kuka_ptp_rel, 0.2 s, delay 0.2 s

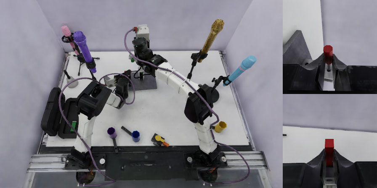R joints 39 124 118 -13 33 10, 527 18 290, 96 9 -26, 9 -100 0, 14. L joints -28 127 57 58 -33 -97, 515 98 91, 98 8 -18, 17 2 98, 15. Camera -157 12 948, 51 1 -86, -1 -100 -1

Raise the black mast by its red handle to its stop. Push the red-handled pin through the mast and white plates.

R: GRIP(0.0)
L: PTP_REL {A1 -0.28, A2 0.35, A3 0.58, A4 -0.23, A5 -0.45, A6 -0.08}
L: GRIP(0.0)
